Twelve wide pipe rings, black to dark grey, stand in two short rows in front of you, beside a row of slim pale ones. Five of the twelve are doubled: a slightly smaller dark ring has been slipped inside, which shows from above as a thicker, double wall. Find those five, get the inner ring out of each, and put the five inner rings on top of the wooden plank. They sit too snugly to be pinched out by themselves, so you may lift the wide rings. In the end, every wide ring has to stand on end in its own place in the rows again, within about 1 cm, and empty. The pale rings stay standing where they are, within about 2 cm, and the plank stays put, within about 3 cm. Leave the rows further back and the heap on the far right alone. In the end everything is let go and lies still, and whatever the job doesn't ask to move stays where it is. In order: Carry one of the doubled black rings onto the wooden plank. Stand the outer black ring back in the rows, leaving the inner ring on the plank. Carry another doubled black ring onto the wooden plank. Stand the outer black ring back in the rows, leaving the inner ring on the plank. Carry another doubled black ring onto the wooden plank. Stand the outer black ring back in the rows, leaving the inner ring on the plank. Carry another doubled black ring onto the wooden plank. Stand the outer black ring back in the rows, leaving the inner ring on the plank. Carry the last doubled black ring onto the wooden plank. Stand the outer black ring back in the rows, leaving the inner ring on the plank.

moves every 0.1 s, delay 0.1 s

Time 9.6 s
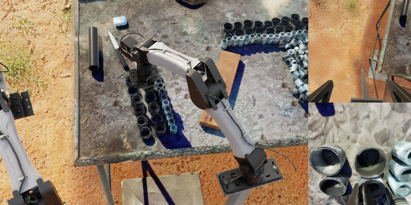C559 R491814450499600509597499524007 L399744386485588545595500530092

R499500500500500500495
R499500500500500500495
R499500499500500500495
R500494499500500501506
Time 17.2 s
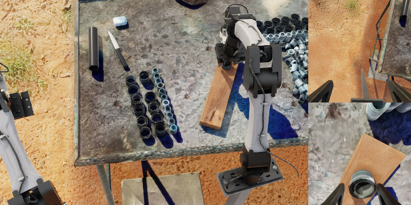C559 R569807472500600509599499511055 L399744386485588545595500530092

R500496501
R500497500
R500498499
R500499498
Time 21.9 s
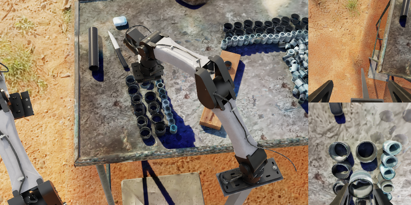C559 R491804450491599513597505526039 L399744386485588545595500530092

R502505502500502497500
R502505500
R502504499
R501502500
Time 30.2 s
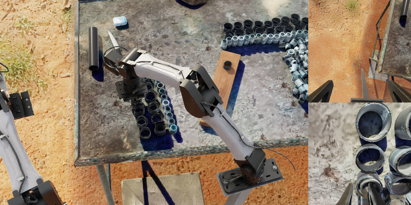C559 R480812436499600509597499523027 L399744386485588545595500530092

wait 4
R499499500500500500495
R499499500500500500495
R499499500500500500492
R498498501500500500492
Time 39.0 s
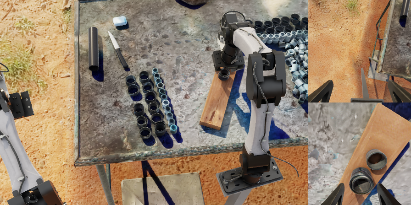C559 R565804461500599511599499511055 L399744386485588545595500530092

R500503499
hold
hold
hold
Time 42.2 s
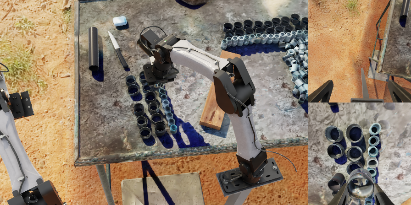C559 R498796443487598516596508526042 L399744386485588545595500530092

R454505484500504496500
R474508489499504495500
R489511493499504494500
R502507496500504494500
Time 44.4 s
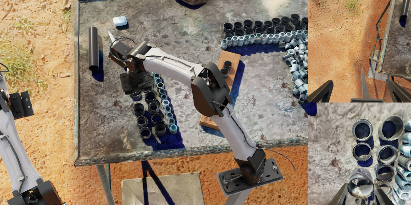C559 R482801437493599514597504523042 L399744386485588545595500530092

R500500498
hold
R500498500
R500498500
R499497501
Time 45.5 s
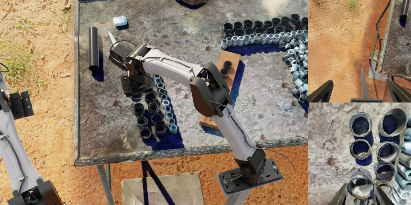C559 R483803436495599513597502523042 L399744386485588545595500530092

R499495501
R499496501
R499498501
hold
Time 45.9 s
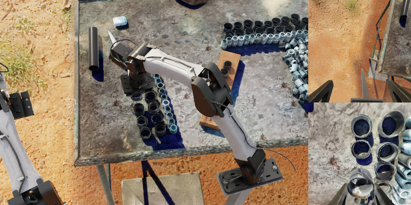C559 R483802436493599514597503523042 L399744386485588545595500530092

hold
R500506500499500499500
R500511500498500498500
R501518500497500497500
R501525500496500496500
R501530499496500495500
R501535499495500494500
R501536499495500494500
R502535499495500494500
R501528499496500495500
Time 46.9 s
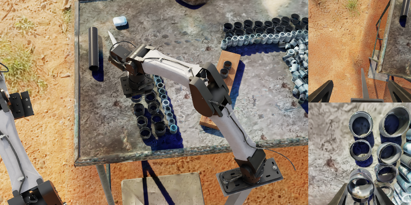C559 R483805436495599512597502523042 L399744386485588545595500530092

R501523500497500496500
R501522499497500496500
R501522500497500496500
R501522499497500496500
R501522499497500496500
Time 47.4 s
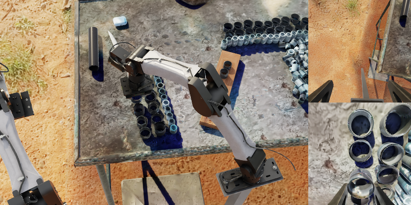C559 R483807436496599512597501523042 L399744386485588545595500530092

R501519500497500497500
R500510500
R498501501
R498497502
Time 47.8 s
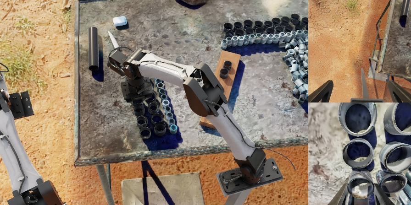C559 R484812436500600509597498523042 L399744386485588545595500530092

R498497501
hold
hold
hold
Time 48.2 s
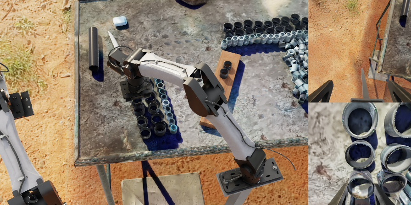C559 R483812436499600510597499523042 L399744386485588545595500530092

hold
R500500500500500500514
R499500500500500500511
R500500500500500500507
hold
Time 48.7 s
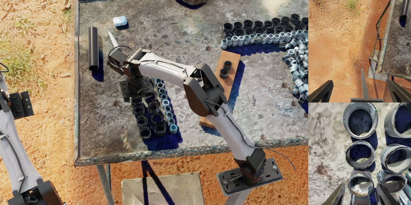C559 R483812436499600510597499523053 L399744386485588545595500530092

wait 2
R500496499500500501500
R499490500501500502500
R498480501503500504500
R497469502504500506500
R508464496503500507495
R519459489501500508495
R529464481498499507492
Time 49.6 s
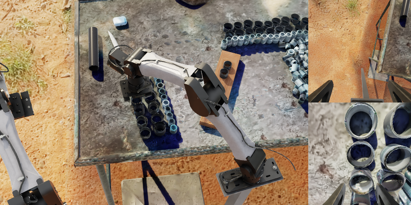C559 R484809436497599510597500523051 L399744386485588545595500530092

R532475480496499505492
R525492486495499502492
R516504490495498500492
R507503494497497501492
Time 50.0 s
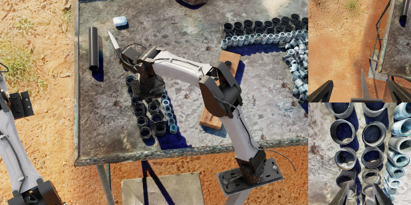C559 R493805430496600506598502521039 L399744386485588545595500530092

R504499495498497501492
R503497497499498501492
R503496497499498501492
R503496497499498501493
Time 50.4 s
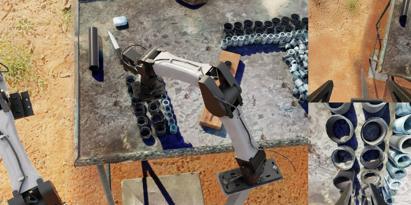C559 R493806430496600505598502522027 L399744386485588545595500530092

R503496497
R503496498
R503496498
R502495499
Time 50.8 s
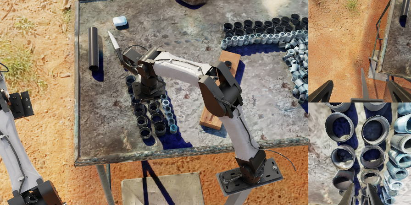C559 R494806429496600504597503523022 L399744386485588545595500530092

R500494500
R499493501
R499495501
R499497501
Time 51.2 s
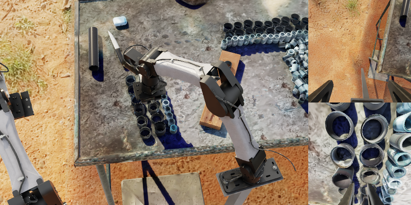C559 R494805429495600504597504524022 L399744386485588545595500530092

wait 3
R500505500
R501509499499500499500
R502515498498500497500
R504521497496500495500
R505525496496500494500
R505529496495500493500
R505531496495500493500
R505531496495500493500
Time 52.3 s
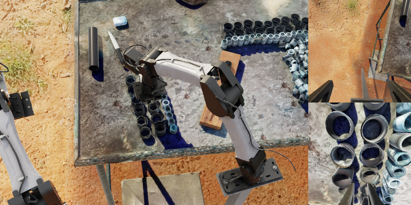C559 R494805429495600504597504524022 L399744386485588545595500530092

R504526497496500495500
R504522497496500495500
R504521497496500495500
R505521496496500495500
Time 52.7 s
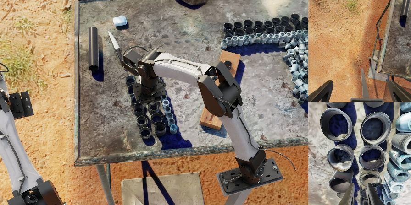C559 R494808429497600503597502524022 L399744386485588545595500530092

R505521496496500495500
R504518497497500496500
R503511497498500497500
R502504498
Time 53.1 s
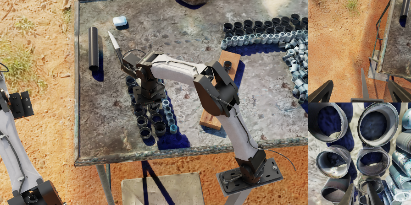C559 R495812428500600500597500524022 L399744386485588545595500530092

hold
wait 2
R501501499500500500495
R501501499500500500495
R500500500500500500492
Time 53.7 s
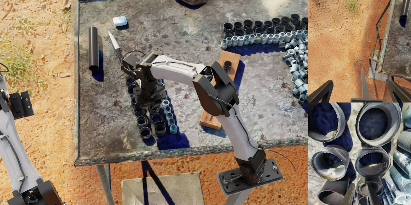C559 R495813428501600499597499524019 L399744386485588545595500530092

R499498501501500501492
R498498502501500501494
R498498502501500501495
R499498501501500501495
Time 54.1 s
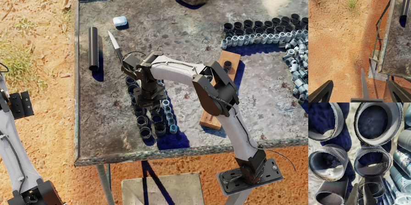C559 R496814428501600499597499524009 L399744386485588545595500530092

R499498501501500500495
R499498501500500500495
R500498500500500500495
R500498500500500500495
R500492500501500501506
R500486500
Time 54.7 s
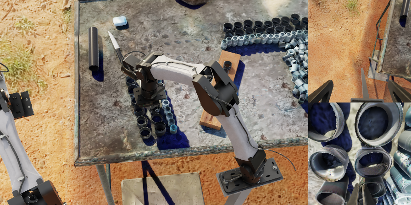C559 R495814428501600499597499524006 L399744386485588545595500530092

R500474500503500504500
R501463500504500505500
R504453501506500507500
R508448501506500508500
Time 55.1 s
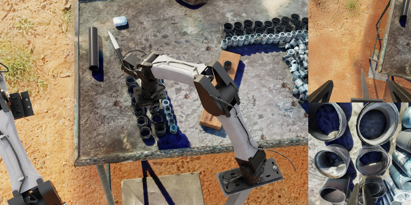C559 R495811428499600501597501524007 L399744386485588545595500530092

R527458506505502505500
R546472510503503502500
R563485515501503499500
R568490519501503498500
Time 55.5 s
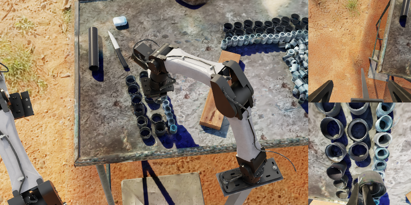C559 R503800431494600506598505521007 L399744386485588545595500530092

R566490521502502499500
R564489522503500500500
R563491522503500500500
R562492523503499500500
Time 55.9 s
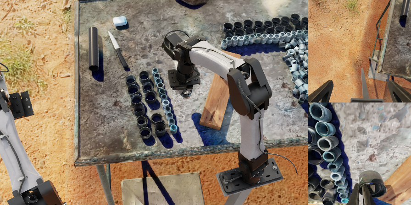C559 R527800438498600504599502513007 L399744386485588545595500530092

R561496523503499500500
R560498522502498500500
R552502519501498499500
R543505516500497499500
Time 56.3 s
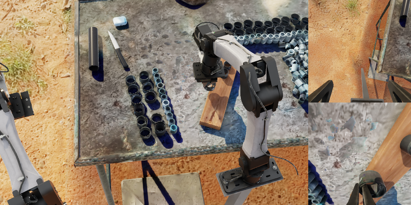C559 R548801445499600503600500508007 L399744386485588545595500530092

R523511509498496499500
R509518504496496499500
R501517502497496499500
R499511502498497499500
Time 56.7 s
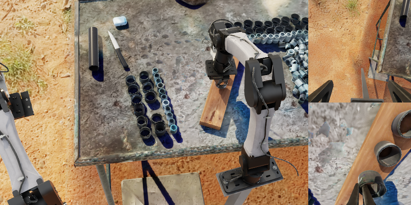C559 R557804448500600500600500508007 L399744386485588545595500530092

R498504502
R499502501
R499502501
R499502501
